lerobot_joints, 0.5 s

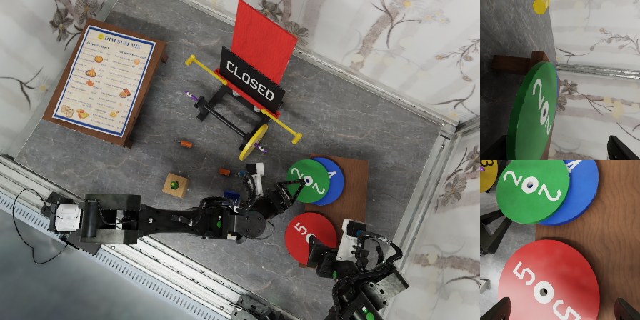R joints -26 68 51 -52 -32 -36, 260 -330 152, 48 36 -80, 34 -92 -21, 88. L joints -65 130 81 33 -35 -102, 343 -198 130, 85 -49 -22, 21 -9 97, 85. Camera 203 -118 1022, 16 9 -98, 46 -89 -1
{"right_j1.pos": -25.9, "right_j2.pos": 68.0, "right_j3.pos": 50.7, "right_j4.pos": -52.3, "right_j5.pos": -31.8, "right_j6.pos": -36.4, "right_grip.pos": 93, "left_j1.pos": -64.9, "left_j2.pos": 130.5, "left_j3.pos": 81.4, "left_j4.pos": 33.2, "left_j5.pos": -34.5, "left_j6.pos": -101.5, "left_grip.pos": 90}

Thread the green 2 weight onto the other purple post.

{"right_j1.pos": -25.9, "right_j2.pos": 68.0, "right_j3.pos": 50.7, "right_j4.pos": -52.3, "right_j5.pos": -31.8, "right_j6.pos": -36.4, "right_grip.pos": 93, "left_j1.pos": -65.0, "left_j2.pos": 130.5, "left_j3.pos": 81.5, "left_j4.pos": 31.5, "left_j5.pos": -33.7, "left_j6.pos": -100.9, "left_grip.pos": 2}
